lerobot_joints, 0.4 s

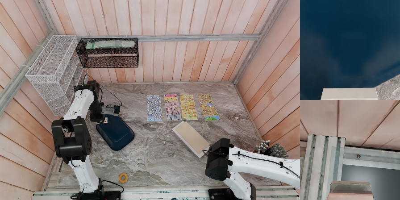R joints -112 47 63 -71 -12 -25, -43 -499 251, -3 -60 -80, -99 -8 10, 30. L joints 4 109 93 -73 2 87, 364 327 125, 2 -3 -100, -99 -13 -2, 30. Camera -108 68 874, 63 -1 -78, -2 -100 -1
{"right_j1.pos": -112.4, "right_j2.pos": 47.4, "right_j3.pos": 63.2, "right_j4.pos": -71.0, "right_j5.pos": -11.7, "right_j6.pos": -25.3, "right_grip.pos": 32, "left_j1.pos": 4.4, "left_j2.pos": 109.0, "left_j3.pos": 93.5, "left_j4.pos": -73.0, "left_j5.pos": 2.1, "left_j6.pos": 87.1, "left_grip.pos": 33}

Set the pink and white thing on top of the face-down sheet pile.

{"right_j1.pos": -92.3, "right_j2.pos": 45.9, "right_j3.pos": 68.6, "right_j4.pos": -73.7, "right_j5.pos": -6.7, "right_j6.pos": -15.9, "right_grip.pos": 27, "left_j1.pos": -1.1, "left_j2.pos": 115.7, "left_j3.pos": 96.0, "left_j4.pos": -70.6, "left_j5.pos": 1.9, "left_j6.pos": 87.8, "left_grip.pos": 28}
